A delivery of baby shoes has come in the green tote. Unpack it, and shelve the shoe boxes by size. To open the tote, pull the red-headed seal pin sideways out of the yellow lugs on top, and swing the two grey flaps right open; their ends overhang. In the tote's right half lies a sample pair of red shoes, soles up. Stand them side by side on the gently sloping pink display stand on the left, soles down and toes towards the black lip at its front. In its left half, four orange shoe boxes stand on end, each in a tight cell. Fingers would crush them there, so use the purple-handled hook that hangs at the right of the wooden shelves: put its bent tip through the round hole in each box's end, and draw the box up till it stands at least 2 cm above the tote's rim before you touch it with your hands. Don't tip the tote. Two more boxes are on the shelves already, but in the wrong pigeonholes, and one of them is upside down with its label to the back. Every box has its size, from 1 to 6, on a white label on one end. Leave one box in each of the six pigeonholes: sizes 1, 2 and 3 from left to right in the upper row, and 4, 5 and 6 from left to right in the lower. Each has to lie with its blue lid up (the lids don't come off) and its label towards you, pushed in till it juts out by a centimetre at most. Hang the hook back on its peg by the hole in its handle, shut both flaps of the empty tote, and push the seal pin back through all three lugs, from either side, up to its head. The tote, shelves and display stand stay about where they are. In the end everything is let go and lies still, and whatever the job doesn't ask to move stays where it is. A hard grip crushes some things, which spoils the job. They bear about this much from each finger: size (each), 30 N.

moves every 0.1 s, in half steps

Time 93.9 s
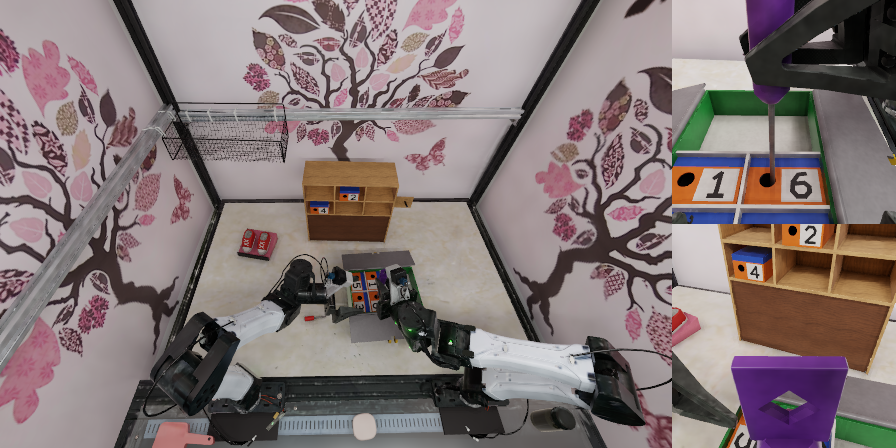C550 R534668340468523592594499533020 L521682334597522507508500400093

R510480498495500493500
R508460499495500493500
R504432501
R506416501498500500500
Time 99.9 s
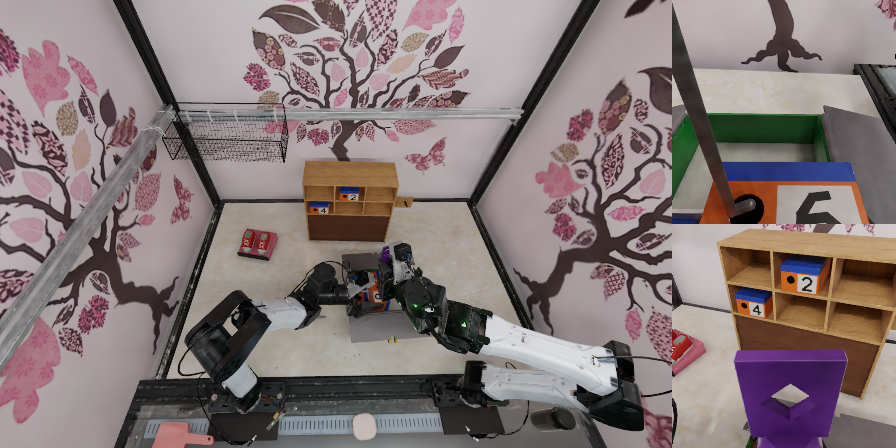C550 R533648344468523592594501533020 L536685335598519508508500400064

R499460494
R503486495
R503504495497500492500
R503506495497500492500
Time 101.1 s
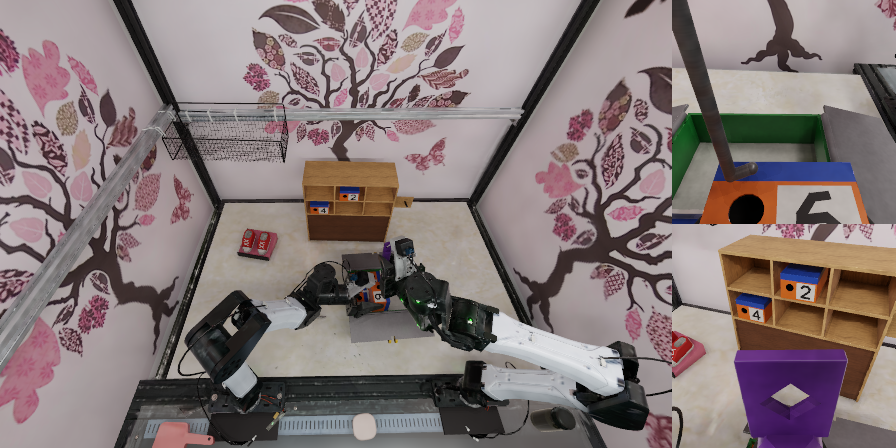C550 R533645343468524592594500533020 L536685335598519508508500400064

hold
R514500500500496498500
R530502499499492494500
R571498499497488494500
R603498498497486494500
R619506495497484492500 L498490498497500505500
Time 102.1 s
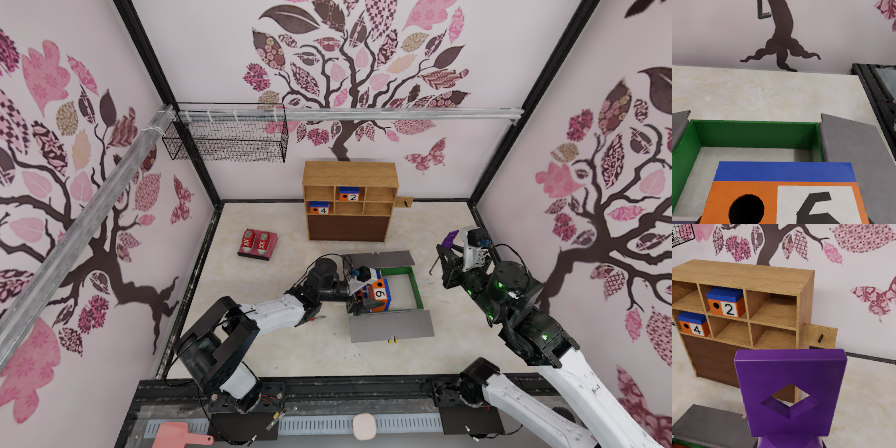C550 R568636345472519594596501529020 L536681335597523508508498400064

R543534501493490495500 L484384488502506500500
R506532497493486495500 L442424479500508502500
R491526495495486497500 L403462477498508502500
R485522494497488496500 L370490474496508503500
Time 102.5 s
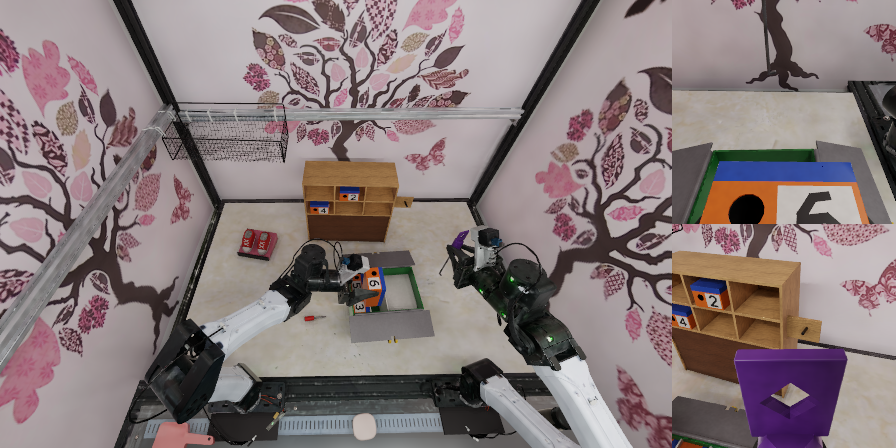C550 R575638346472521594596500529020 L527664335598520508508503400064

R487520496498490498500 L359506468496510503500
R491520497498492498500 L367522477496506503500
R492520499498494498500 L375530490498504500500
R494516499 L388548510498498500500
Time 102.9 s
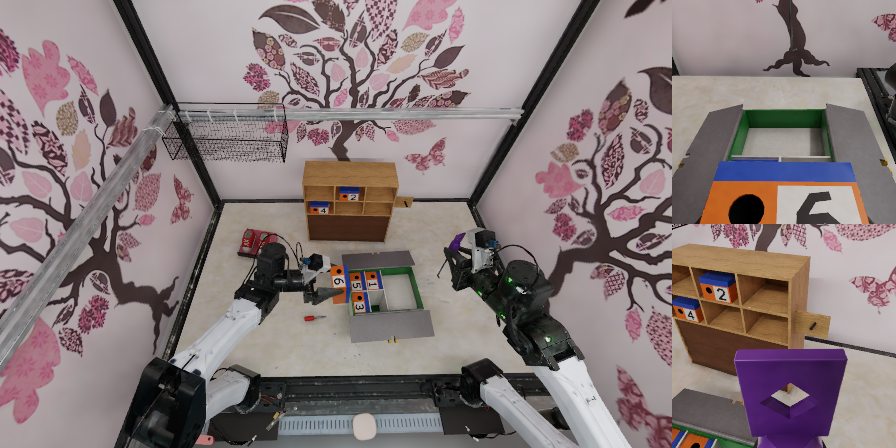C550 R573640345469523592595500532020 L505666338597520514513505401064

R498506500 L397562527500492498500
L402570536500490498500
R500496500 L406578543498488498500
R500496502 L407572549502486498500
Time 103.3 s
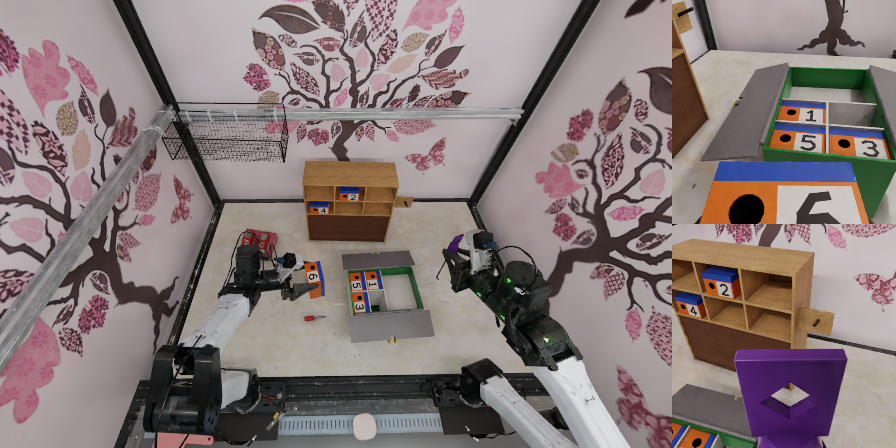C550 R573641345468523592594499533020 L489676347595521525524505403064

R502496502 L408570547503486495500
R502496502 L423570539503488495500
R500496502 L436572532505490495500
L466572514503498495500
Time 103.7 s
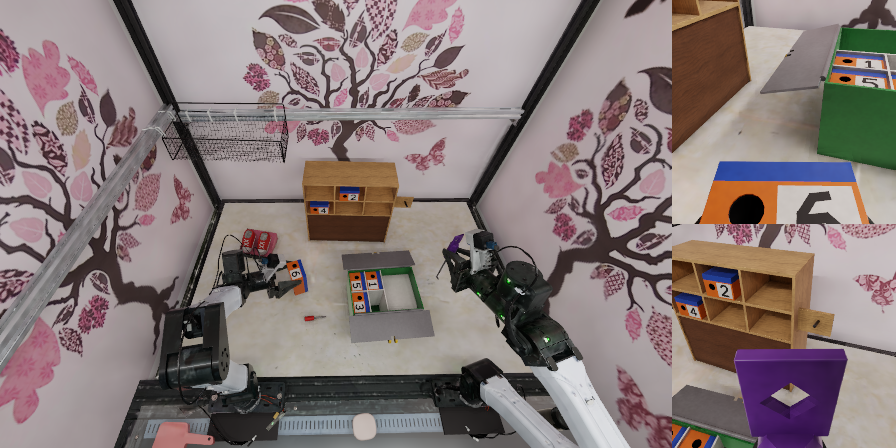C550 R573641345468523592594499533020 L473691357590522537537504407064

L486572502501502494500
L500554490499504494500
L504536485497506492500
L504510487499504492500
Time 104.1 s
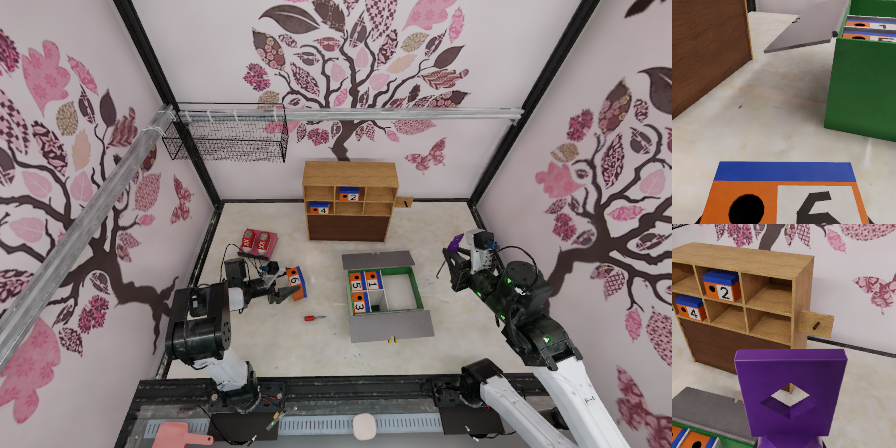C550 R573641345468522592594499533020 L472701357590522537537503407064

L502500489499504494500
L502500488495504495500
L502502488493504495500
L502502488493504493500
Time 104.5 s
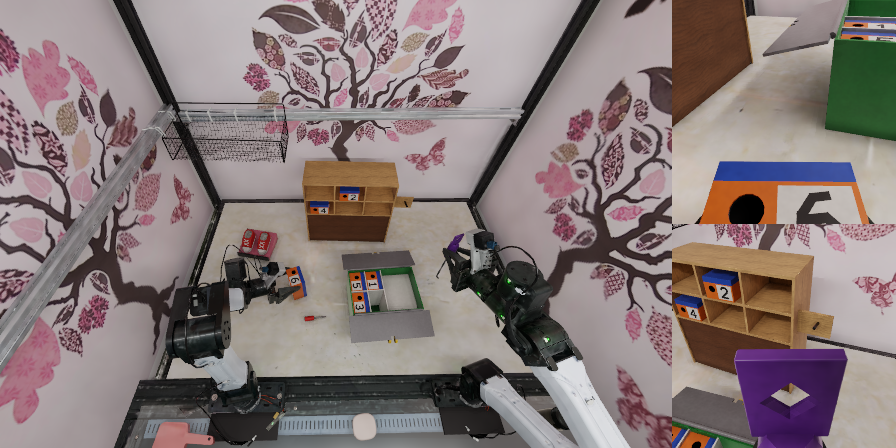C550 R573641345468522592594499533020 L472701357590522537537505407064

L502502488491502493500
L502502488491502493500
L500502490491502495500
L500502490493502495500
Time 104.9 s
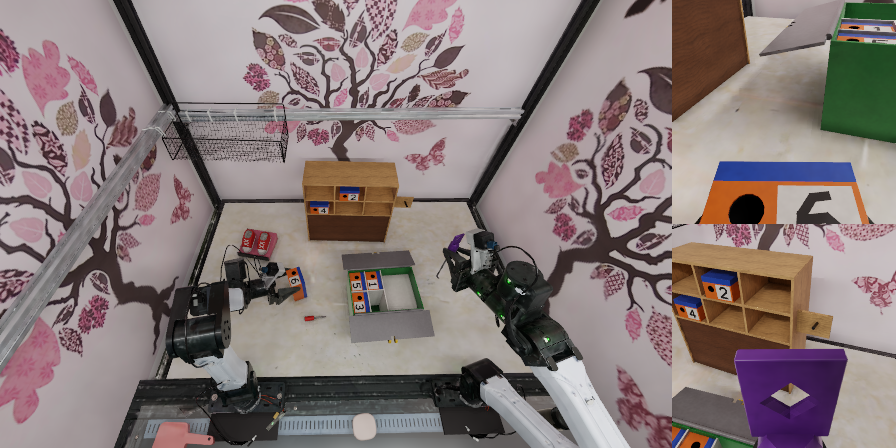C550 R573641345468522592594499533020 L472701356591521536536502407064

L501500494
hold
L502500500500500500530
L500500500500500500530
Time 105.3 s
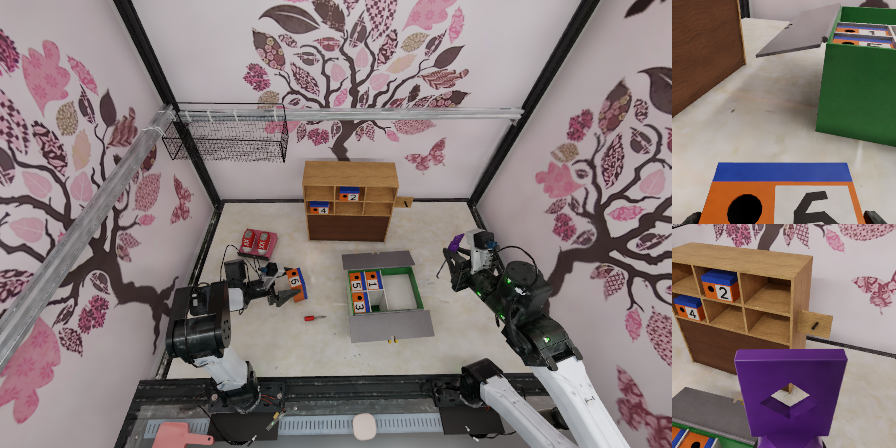C550 R573641345468522592594499533020 L473701356592520535535501406084

L500500500500500500518
hold
hold
hold
L499516496491498518500
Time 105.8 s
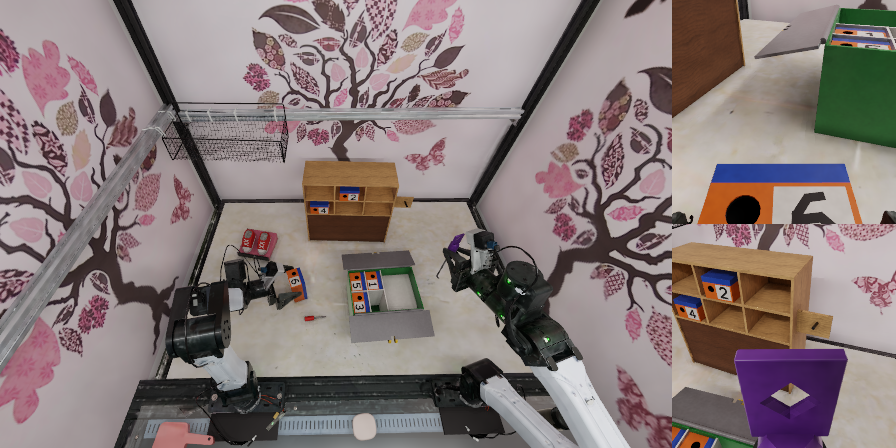C550 R573641345468522592594499533020 L473701355592520534535500406093

L500528488481498533500
L496526490476496554500
L491518493474498567500
L486514490469498582500
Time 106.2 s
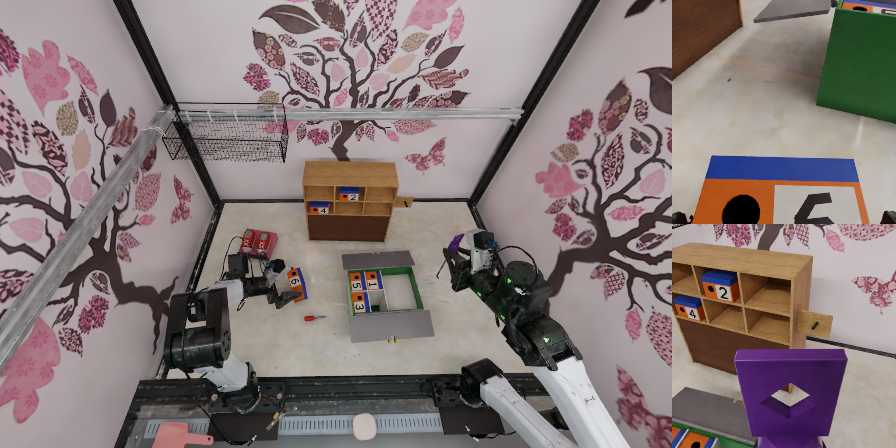C550 R573641345468522592594499533020 L472702356585542532536498407093

L479520485462496591500
L476520477457494598500
L470516476457492600500
L462510476460490602500
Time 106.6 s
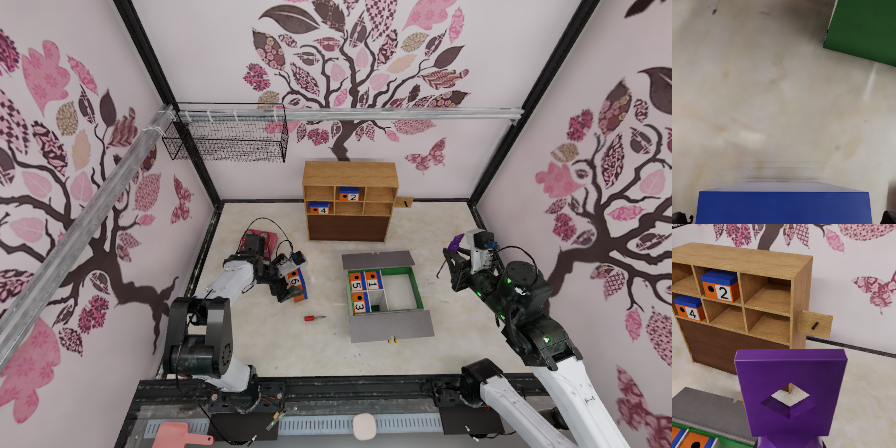C550 R573641345468522592594499533020 L473702356560577522535500406093

L456506477460490604500
L454508477460488604500
L451508475458488604500
L451502475462490601500
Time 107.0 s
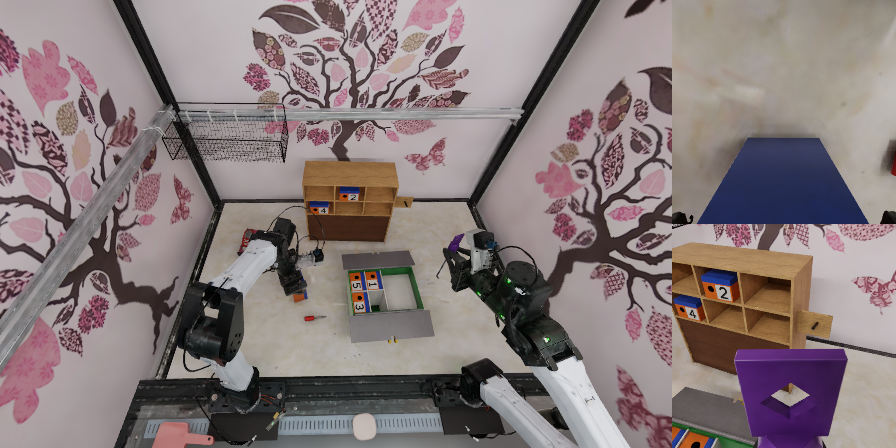C550 R573641345468522592594499533020 L473702356520598507535500406093

L454492481465492599500
L465492485474496577500
L474492490481498558500
L471490486490498538500
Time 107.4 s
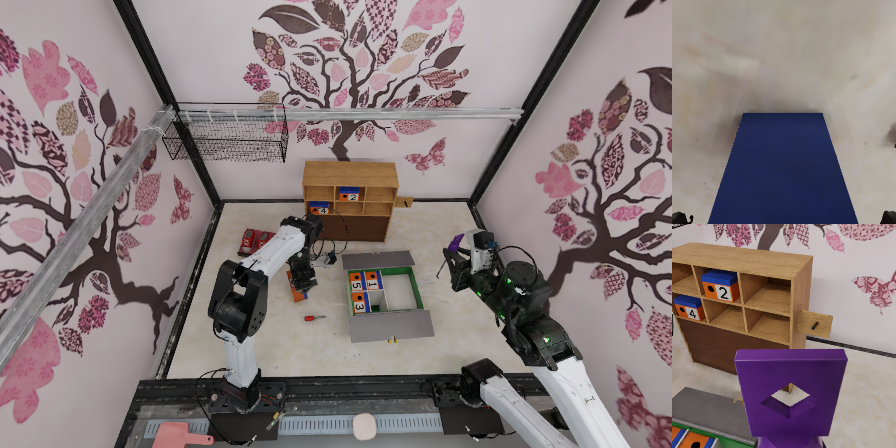C550 R573641345468522592594499533020 L474703357490599496535499406093

L472486490494498525500
L474486492497500519500
L481486495498500514500
L484488499500500512500
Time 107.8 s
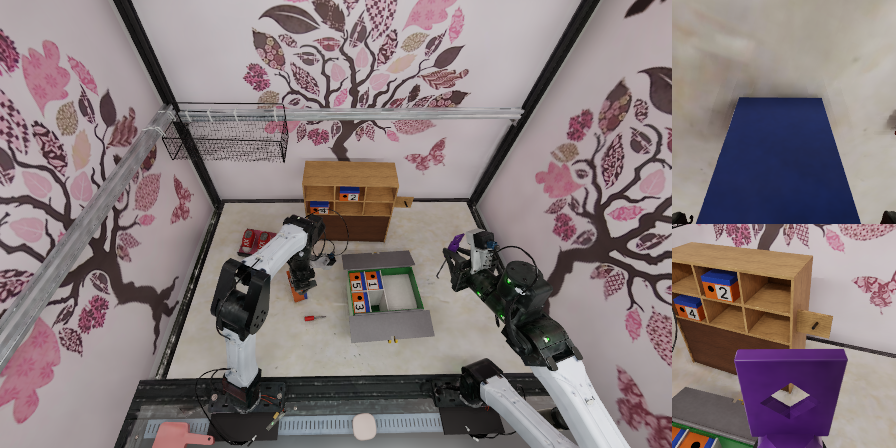C550 R573641345468522592594499533020 L473702356485599494535499406093

L486490498500500512500
L488492500500502510500
L492496499499502506500
L494498499
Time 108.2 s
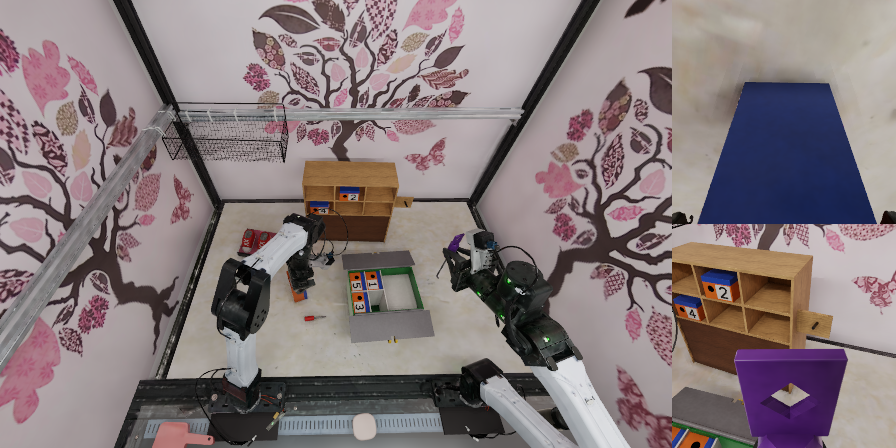C550 R573641345468522592594499533020 L471701356481598494536501407093

hold
hold
hold
hold
L502500502502500498495
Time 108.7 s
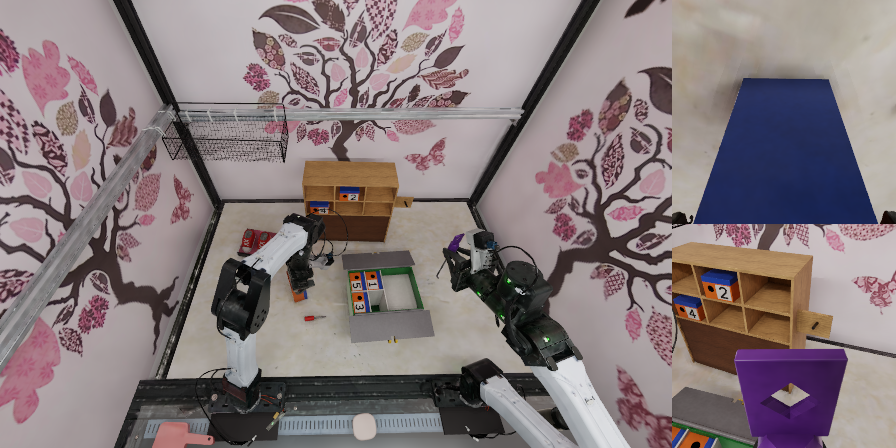C550 R573641345468522592594499533020 L470701355480598493535501407093

L502500502502500500495
L502500502502500500492
L502500502502500500492
L500500502502500500492
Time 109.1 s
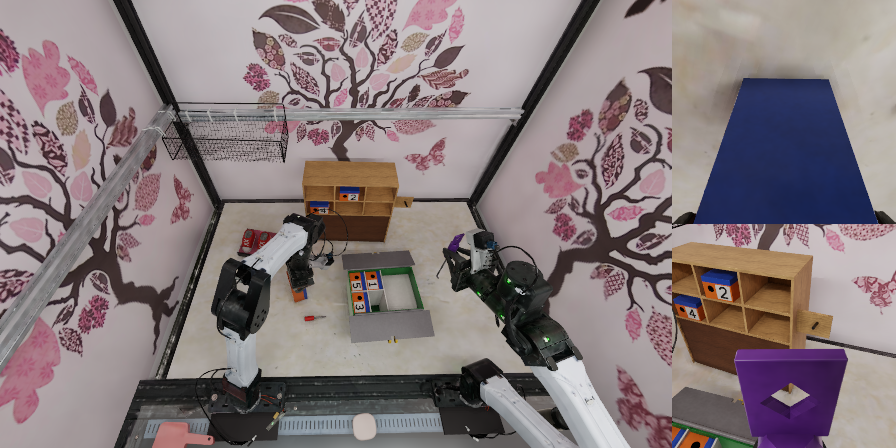C550 R573641345468522592594499533020 L470701355480598493535501407082

L500500502502500500492
L500500500500500500492
L500500500500500500492
L500500500500500500492
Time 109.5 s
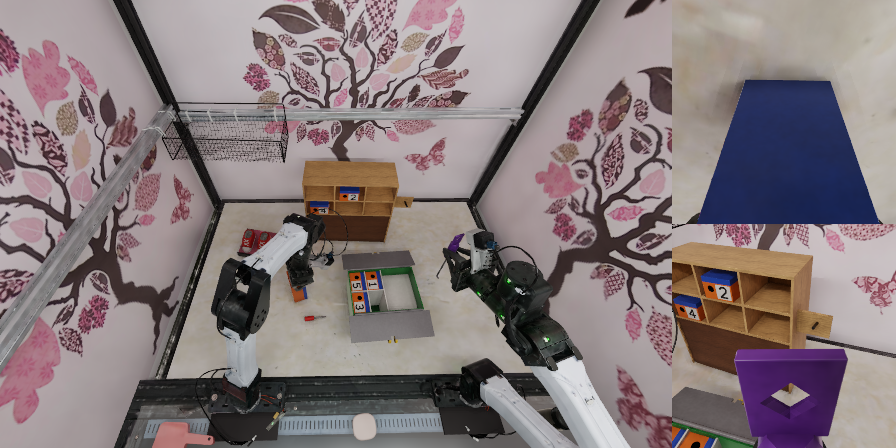C550 R573641345468522592594499533020 L471701356480598494535501407071

L500500500500500500492
L500500500500500500492
L500500500500500500492
L500500500500500500492
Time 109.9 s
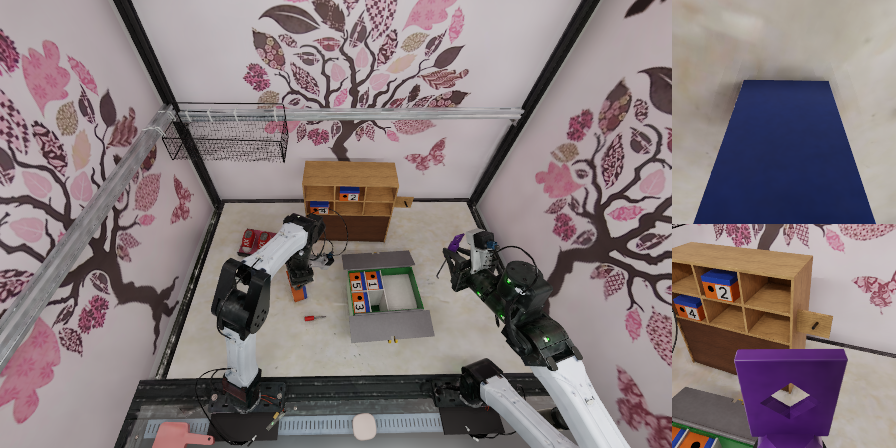C550 R573641345468522592594499533020 L471701356480598494535501407064

L500500500500500500495
L500500500500500500495
L498482502504496501506
L497464507509494505500
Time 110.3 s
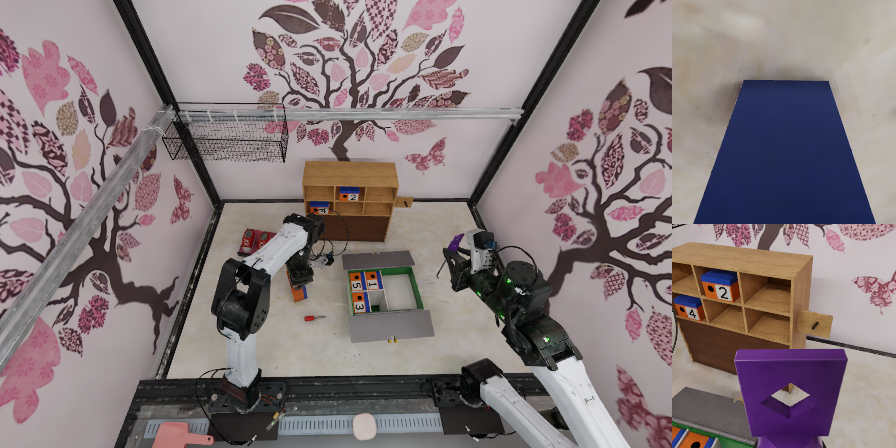C550 R573641345468522592594499533020 L470701356480598494536502407064

L510440523535486504500
L522420535558480505500
L539408540579474500500
L550402545592470491500
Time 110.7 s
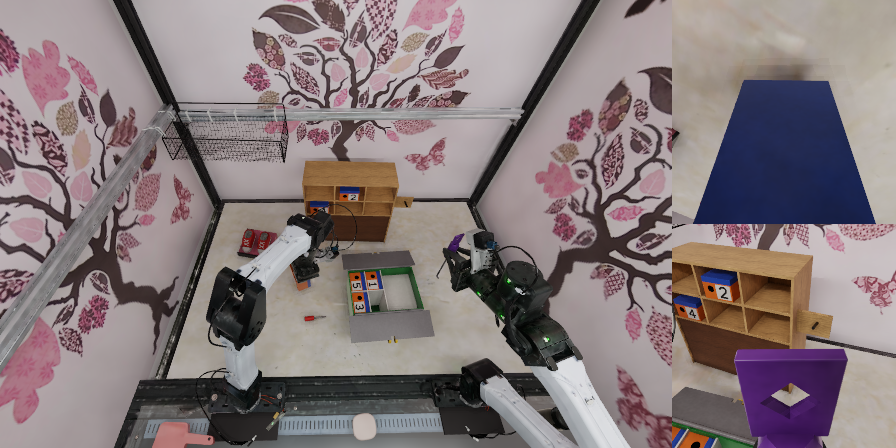C550 R573641345468522592594499533020 L475692359477596516541524412064

L558412547594464483500
L565420554595462475500
L576426559594460465500
L584424559594458455500
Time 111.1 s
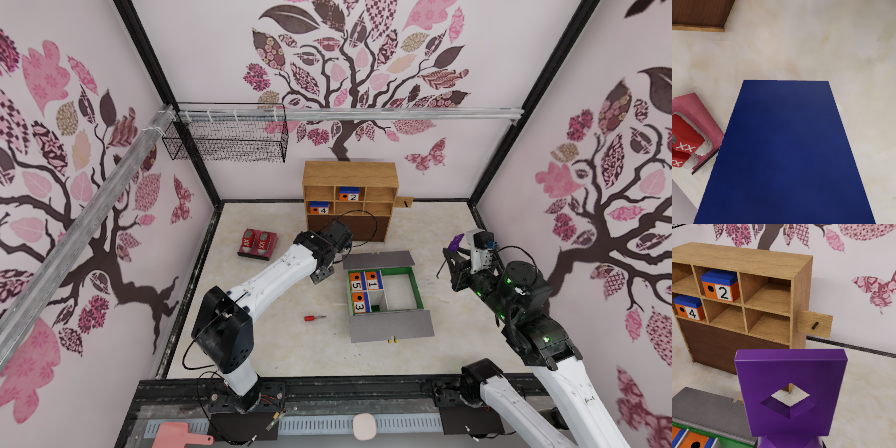C550 R573641345468522592594499533020 L486684362481585549553551432064

L593422560594458444500
L601418559593458436500
L606418556590460427500
L612418555586460419500
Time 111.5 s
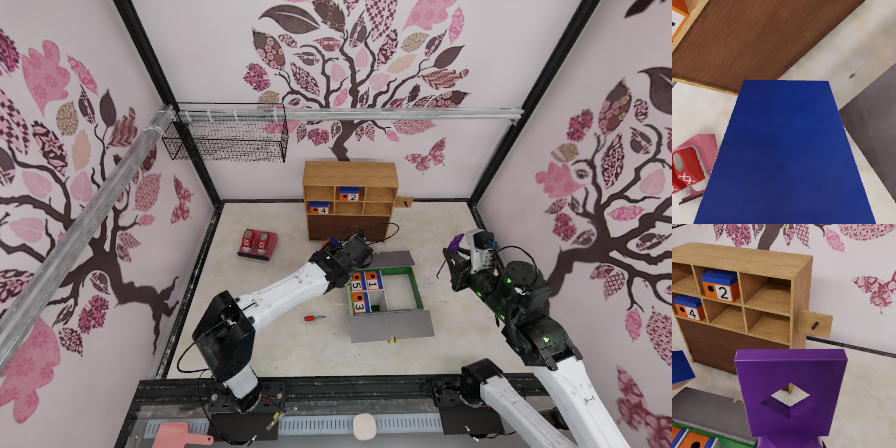C550 R573641345468522592594499533020 L503680366490565575573556461064

L618426552579462414500
L624438551575462411500
L627454547567466410500
L628458542562468407500
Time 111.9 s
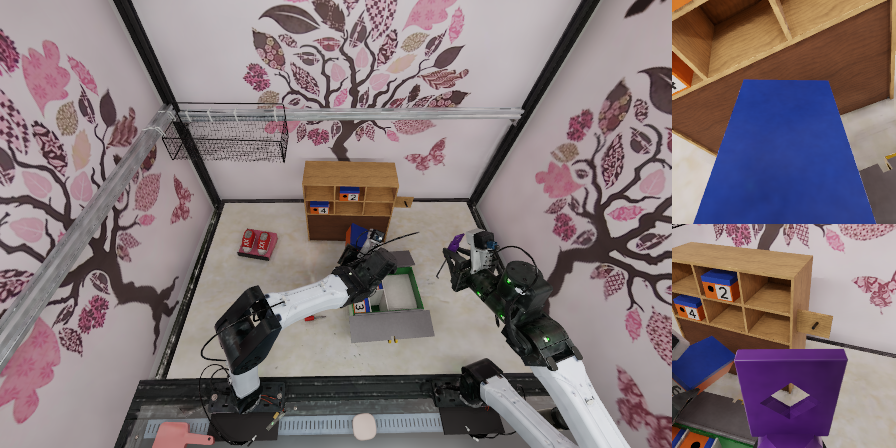C550 R573641345468522592594499533020 L523679371499543590592536484064

L624456541555472412500
L622448541549478413500
L588440555538484433500
L555442566529490451500
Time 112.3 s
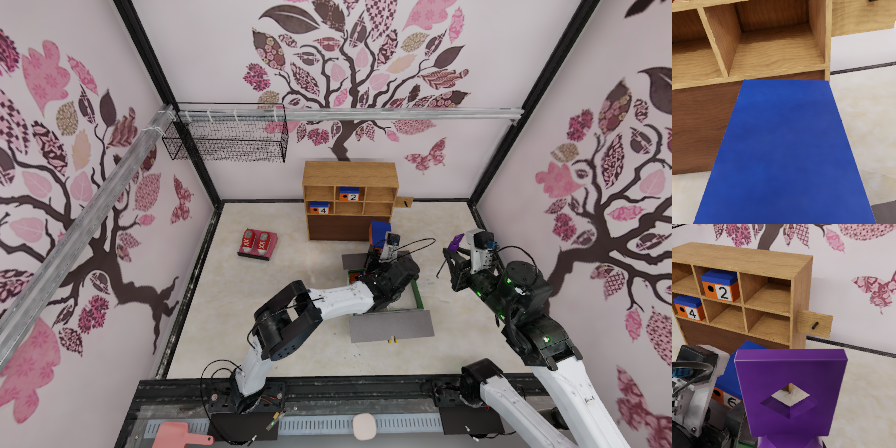C550 R573641345468522592594499533020 L541681376503528596599511493064

L522446563519490469500
L500452563517488477500
L497462545511492482500
L502468526510496486500
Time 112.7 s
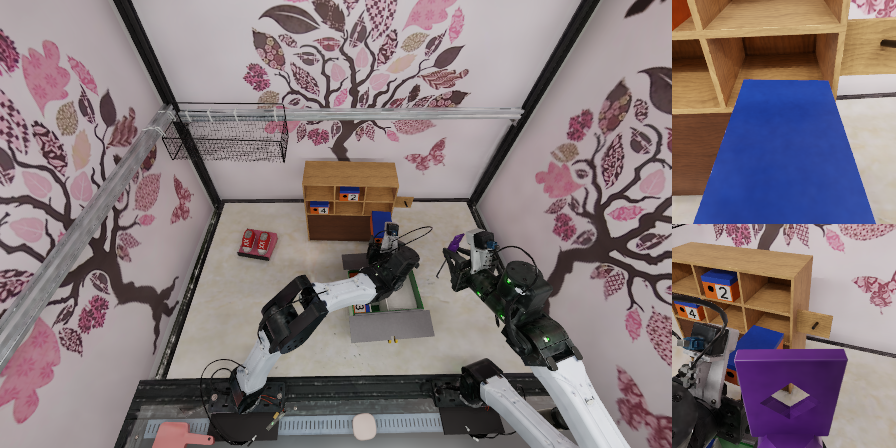C550 R573641345468522592594499533020 L542678383501524597600505498064

L506472513510498486500
L508472511510498486500
L508472511510498486500
L508474511508498489500
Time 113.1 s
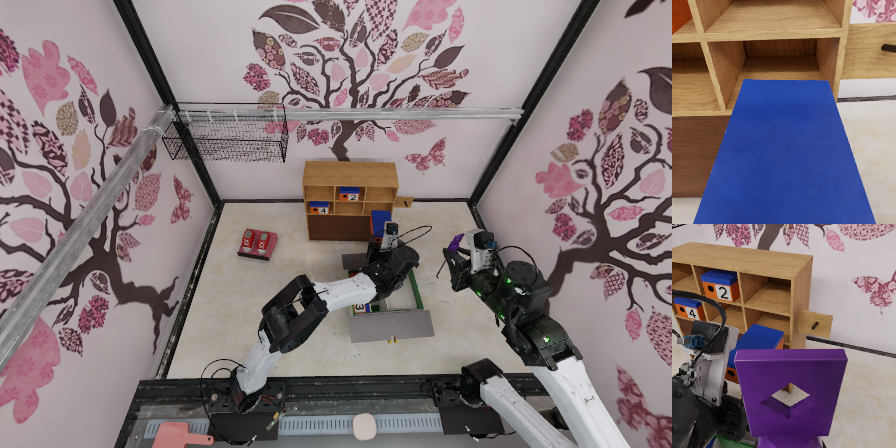C550 R573641345468522592594499533020 L542677384501523597600503498064

L508476509508498489500
L503480508507498491500
L499488504503498495500
L496494503
